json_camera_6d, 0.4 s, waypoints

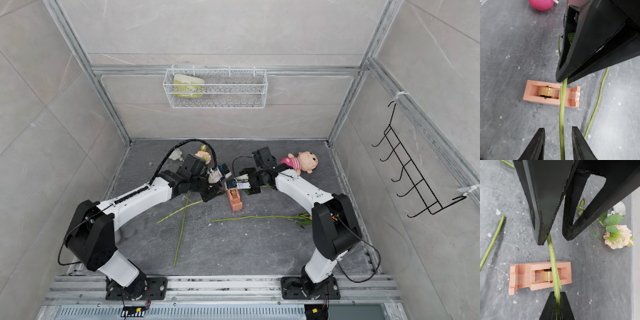R -9 104 877, -67 28 68, -22 -96 18, 6. L -78 117 860, 60 25 76, 43 70 -57, 30. Camera 895, 1 -64 -77
{"right": {"position": [-0.009, 0.104, 0.877], "rotation": [-0.707, 0.027, -0.706, -0.218, -0.959, 0.183], "gripper": 0.006}, "left": {"position": [-0.078, 0.117, 0.860], "rotation": [0.672, -0.671, -0.314, 0.428, 0.698, -0.574], "gripper": 0.030}}

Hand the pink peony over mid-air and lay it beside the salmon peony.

{"right": {"position": [0.010, 0.128, 0.869], "rotation": [-0.708, 0.008, -0.706, -0.206, -0.959, 0.196], "gripper": 0.000}, "left": {"position": [-0.106, 0.093, 0.810], "rotation": [0.670, -0.676, -0.308, 0.435, 0.693, -0.575], "gripper": 0.030}}
